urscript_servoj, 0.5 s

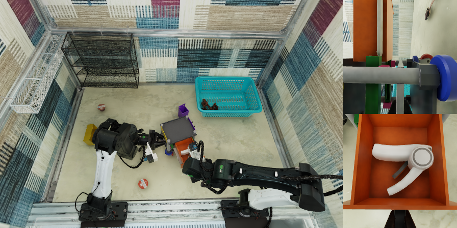R joints 72 66 44 -44 28 45, 155 -89 122, 55 18 -82, 34 -94 2, 11. L joints -19 130 42 89 75 90, 302 29 78, -6 -100 0, -1 0 -100, 6. Camera -168 33 982, 57 -3 -82, -2 -100 1
servoj([1.2600, 1.1602, 0.7739, -0.7764, 0.4956, 0.7932]) # right
rq_move(225) # right
servoj([-0.3332, 2.2741, 0.7264, 1.5507, 1.3088, 1.5730]) # left
rq_move(240) # left

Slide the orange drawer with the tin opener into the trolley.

servoj([1.2450, 1.1811, 0.7890, -0.7472, 0.4852, 0.7859]) # right
rq_move(255) # right
servoj([-0.3337, 2.2725, 0.7310, 1.5386, 1.3179, 1.5706]) # left
rq_move(255) # left
